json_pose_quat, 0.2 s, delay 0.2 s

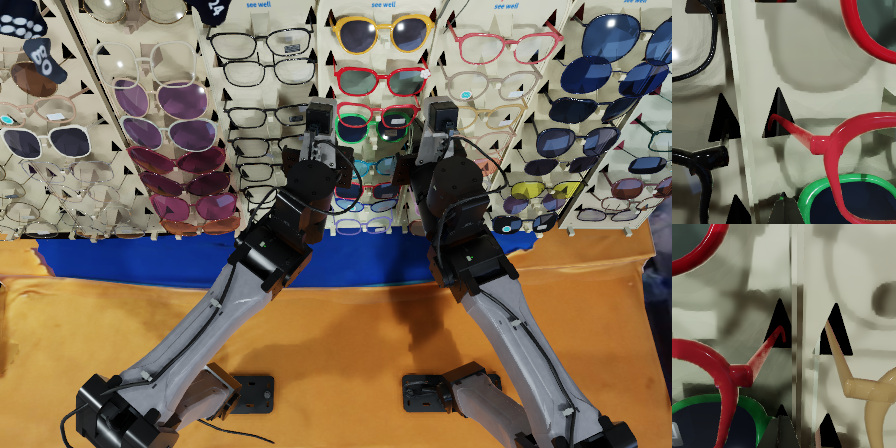R 407 -117 341, 98 12 -18, 12 -99 -4, 0. L 404 18 344, 97 -19 -16, -19 -98 2, 0. Camera 48 18 903, 33 -2 -94, -1 -100 2
{"right": {"position": [0.407, -0.117, 0.341], "rotation": [0.052, -0.769, -0.034, -0.637], "gripper": 0.000}, "left": {"position": [0.404, 0.018, 0.344], "rotation": [0.070, 0.760, -0.067, 0.642], "gripper": 0.000}}

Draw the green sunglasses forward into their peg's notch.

{"right": {"position": [0.394, -0.089, 0.350], "rotation": [0.118, -0.729, -0.103, -0.666]}, "left": {"position": [0.387, -0.011, 0.357], "rotation": [0.110, 0.723, -0.112, 0.672]}}
